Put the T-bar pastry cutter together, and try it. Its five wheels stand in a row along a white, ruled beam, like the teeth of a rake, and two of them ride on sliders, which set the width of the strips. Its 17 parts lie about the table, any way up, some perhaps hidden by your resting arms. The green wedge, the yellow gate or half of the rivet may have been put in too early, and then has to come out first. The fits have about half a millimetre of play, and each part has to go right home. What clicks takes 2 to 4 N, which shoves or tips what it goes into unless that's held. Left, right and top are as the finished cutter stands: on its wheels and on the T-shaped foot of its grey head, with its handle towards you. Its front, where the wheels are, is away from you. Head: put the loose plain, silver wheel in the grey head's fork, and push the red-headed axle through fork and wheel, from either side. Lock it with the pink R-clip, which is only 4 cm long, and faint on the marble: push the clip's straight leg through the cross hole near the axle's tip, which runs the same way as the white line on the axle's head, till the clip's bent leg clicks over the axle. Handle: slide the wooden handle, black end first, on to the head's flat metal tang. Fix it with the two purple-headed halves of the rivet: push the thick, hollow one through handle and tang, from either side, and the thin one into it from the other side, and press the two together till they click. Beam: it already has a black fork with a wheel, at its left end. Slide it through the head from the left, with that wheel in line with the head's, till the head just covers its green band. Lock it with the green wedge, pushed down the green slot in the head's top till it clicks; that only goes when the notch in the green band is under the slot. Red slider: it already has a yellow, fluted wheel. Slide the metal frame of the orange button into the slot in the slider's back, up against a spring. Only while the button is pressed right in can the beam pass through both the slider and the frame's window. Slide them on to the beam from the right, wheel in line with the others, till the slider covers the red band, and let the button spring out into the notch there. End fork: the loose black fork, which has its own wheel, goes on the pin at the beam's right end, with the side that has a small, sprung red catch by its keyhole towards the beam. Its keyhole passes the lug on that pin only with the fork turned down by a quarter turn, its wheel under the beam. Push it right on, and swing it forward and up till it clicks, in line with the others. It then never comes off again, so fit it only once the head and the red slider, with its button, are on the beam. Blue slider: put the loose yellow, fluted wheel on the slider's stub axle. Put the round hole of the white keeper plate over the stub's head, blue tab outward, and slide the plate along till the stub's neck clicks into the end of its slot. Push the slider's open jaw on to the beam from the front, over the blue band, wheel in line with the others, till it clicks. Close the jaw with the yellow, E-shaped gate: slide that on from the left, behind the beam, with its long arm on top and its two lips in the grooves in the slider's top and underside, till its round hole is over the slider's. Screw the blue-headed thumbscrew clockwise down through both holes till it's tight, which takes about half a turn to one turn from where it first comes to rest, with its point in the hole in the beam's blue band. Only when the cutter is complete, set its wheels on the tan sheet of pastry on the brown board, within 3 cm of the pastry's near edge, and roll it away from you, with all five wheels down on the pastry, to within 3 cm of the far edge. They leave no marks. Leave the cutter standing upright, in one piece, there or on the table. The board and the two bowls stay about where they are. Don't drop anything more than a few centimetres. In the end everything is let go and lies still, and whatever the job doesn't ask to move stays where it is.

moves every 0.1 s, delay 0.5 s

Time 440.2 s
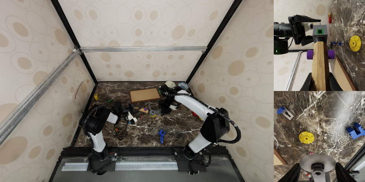C551 R550668330482598494512496401060 L510666336598505517495600500028

R490500500499498504500 L500500503
R490500500499499504500 L500500503
R490500500499499504500 L500500503
R491500501499499504500 L500500503
R491500501499499504500 L500500502
R491500501499499504500 L500500502
R492500501499499504500 L500500502
R492500500499499504500 L500500502
R492500500499499504500 L500500502
R498501501
R506502504 L498501500
R506502504 L498501500
R506502504 L498501500
R506502504 L498501500
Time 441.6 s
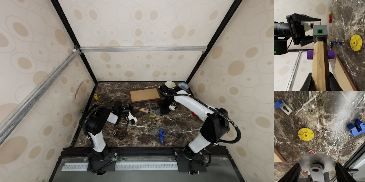C551 R546668329477597493515497401060 L511666337598505519495600500028

R506502504 L498501500
R508502505 L498501500
R511502507500501497500 L498501500
R512502507500500496500 L499501499
R514502507501500495500 L499501498
R516502507501500494500 L500502496
R519502507501500494500 L500502496
R518502506501500494500 L500502495
R518502505501500493500 L500502495499503500490
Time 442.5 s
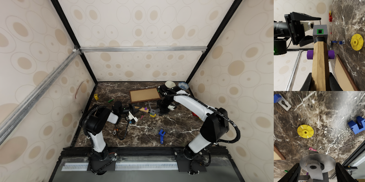C551 R546668330476597493514497401060 L511666338598505520495600500028

R517503504501501493500 L499503494499503500490
R517503504501501493500 L500503494499503500490
R517503503501501493500 L500503494499503500490
R517503503501501493500 L500503494499503500490
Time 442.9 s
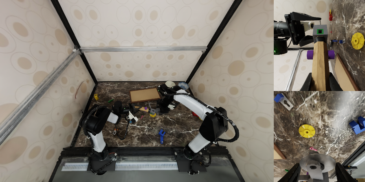C551 R546667331475597493515497401060 L511665338598505521495600500028

R517504503501501493500 L500503494499503500490
R517503503501501493500 L500503493499503500490
R517503503501501493500 L500503494499503500490
R517503503501501493500 L500503494499503500490
R517504503501501493500 L500503494499503500490
R517504503501501493500 L499503494499503500490
R517503503501501493500 L499503494499503501490
